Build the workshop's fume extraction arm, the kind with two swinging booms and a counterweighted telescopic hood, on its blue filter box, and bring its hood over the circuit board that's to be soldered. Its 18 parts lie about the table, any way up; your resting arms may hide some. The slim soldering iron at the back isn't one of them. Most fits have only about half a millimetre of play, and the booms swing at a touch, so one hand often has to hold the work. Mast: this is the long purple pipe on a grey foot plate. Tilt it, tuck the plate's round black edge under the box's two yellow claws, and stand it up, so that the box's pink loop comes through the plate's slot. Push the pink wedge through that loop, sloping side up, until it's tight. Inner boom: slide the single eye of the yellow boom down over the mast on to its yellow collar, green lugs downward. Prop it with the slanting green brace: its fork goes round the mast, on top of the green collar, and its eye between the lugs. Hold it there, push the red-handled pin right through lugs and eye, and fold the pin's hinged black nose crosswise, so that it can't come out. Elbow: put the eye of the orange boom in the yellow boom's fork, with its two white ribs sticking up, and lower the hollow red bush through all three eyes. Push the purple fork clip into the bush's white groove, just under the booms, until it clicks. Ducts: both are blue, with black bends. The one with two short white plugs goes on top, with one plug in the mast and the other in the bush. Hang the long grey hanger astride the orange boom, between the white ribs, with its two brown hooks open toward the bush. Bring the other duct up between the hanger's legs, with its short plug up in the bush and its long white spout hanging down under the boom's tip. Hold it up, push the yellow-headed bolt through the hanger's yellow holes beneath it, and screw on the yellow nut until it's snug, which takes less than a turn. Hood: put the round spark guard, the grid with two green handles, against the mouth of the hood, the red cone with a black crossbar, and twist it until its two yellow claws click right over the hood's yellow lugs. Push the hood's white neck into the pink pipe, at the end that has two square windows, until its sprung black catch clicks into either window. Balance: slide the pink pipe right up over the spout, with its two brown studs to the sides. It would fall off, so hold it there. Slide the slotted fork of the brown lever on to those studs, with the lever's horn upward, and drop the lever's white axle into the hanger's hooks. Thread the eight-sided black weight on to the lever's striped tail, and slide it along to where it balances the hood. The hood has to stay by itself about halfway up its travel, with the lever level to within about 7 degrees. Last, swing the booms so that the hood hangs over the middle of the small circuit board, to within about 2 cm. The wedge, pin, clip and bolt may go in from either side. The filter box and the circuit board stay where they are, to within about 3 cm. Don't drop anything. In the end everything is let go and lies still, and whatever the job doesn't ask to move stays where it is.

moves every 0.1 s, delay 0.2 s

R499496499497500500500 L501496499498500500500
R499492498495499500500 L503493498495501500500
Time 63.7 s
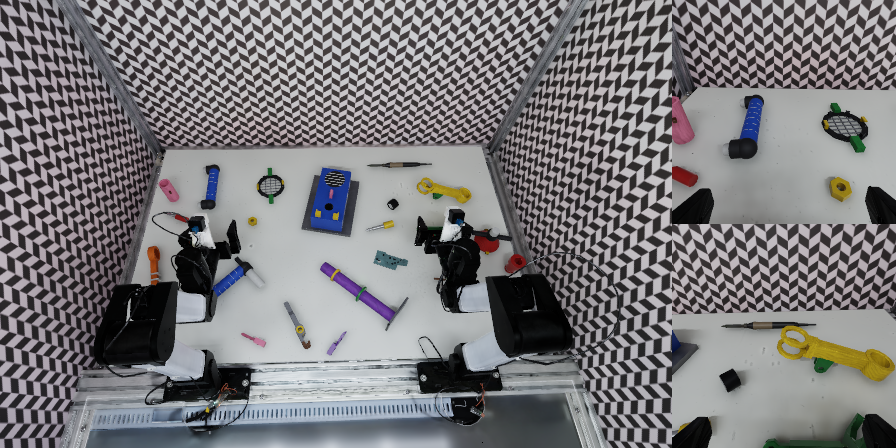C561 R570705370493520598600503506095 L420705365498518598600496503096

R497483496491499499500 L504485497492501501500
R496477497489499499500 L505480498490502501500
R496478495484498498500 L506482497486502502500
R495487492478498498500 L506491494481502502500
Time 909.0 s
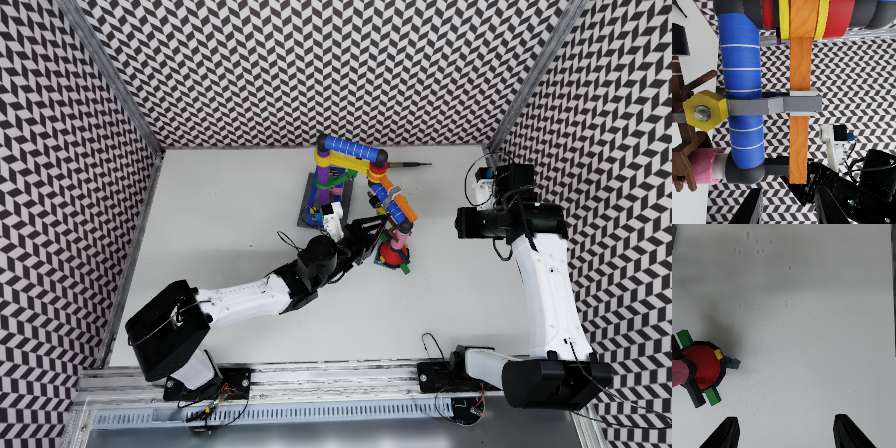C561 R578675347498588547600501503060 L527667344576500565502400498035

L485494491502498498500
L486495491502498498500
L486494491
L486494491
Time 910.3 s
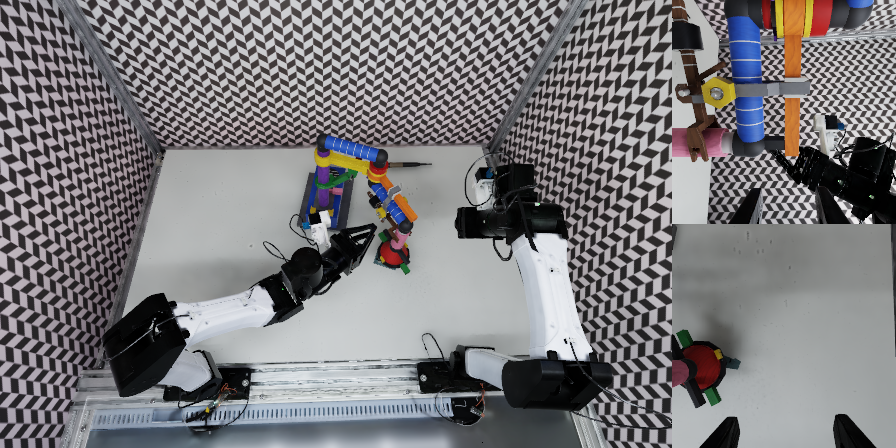C561 R578675347498588547600501503060 L521666338576499565501400497035

L498498500
hold
hold
hold
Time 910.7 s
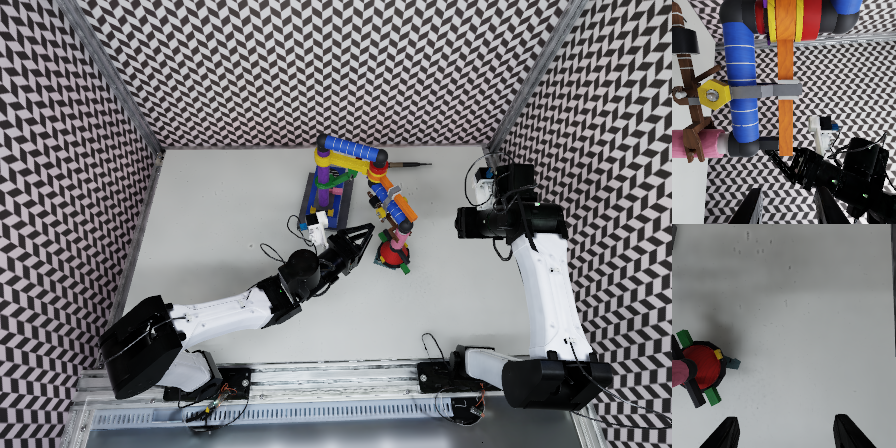C561 R578675347498588547600501503060 L520665338575497566500400496035

hold
hold
hold
hold
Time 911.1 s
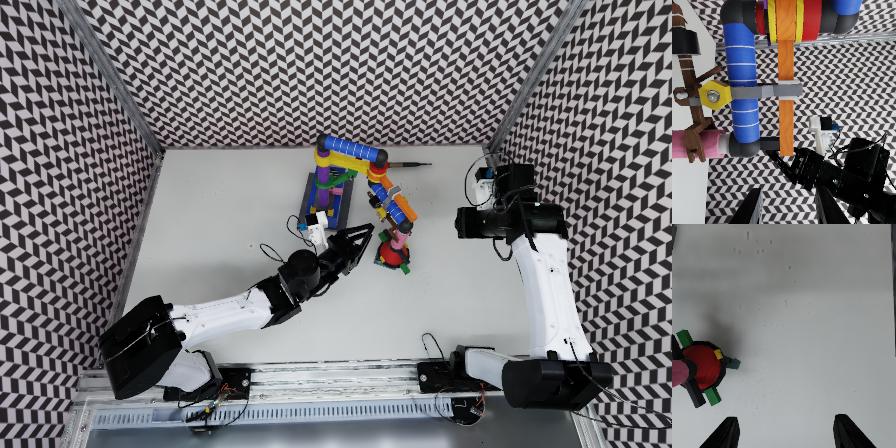C561 R578675347498588547600501503060 L520665338575497567500400496035

hold
hold
hold
hold
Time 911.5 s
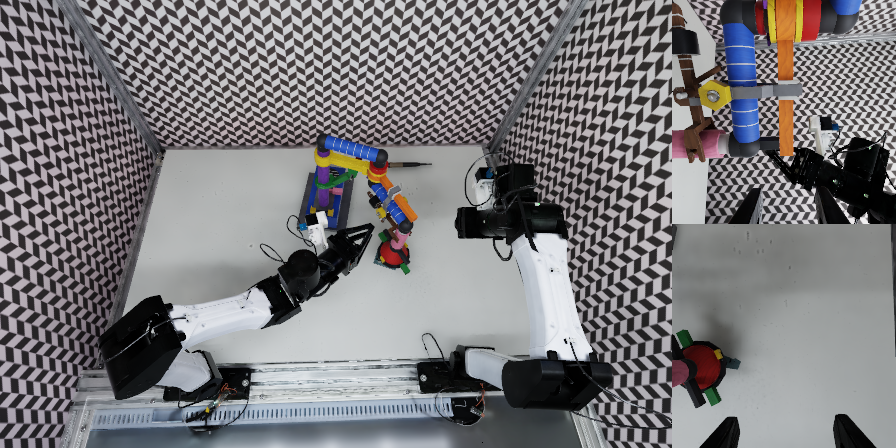C561 R578675347498588547600501503060 L520665338575497567500400496035

hold
hold
hold
hold
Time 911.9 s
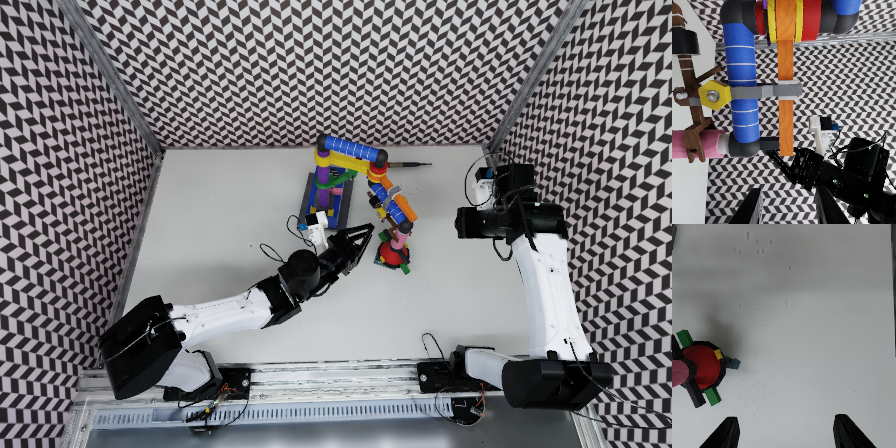C561 R578675347498588547600501503060 L520665338575497567500400496035

done
